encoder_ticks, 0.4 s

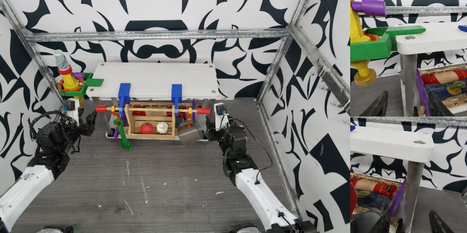R joints 9 66 41 16 0 -5, 395 -233 271, 97 18 -16, 19 -98 9, 54. L joints -5 68 44 19 10 2, 410 251 288, 97 -22 -12, -23 -97 -2, 55. Camera -110 -83 889, 63 0 -77, -1 -100 -1
2156,2804,2517,2230,2045,1990,54,1995,2827,2549,2260,2157,2075,55

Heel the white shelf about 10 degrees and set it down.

2096,2693,2548,1954,2028,2056,55,2036,2723,2565,1975,2152,2079,55
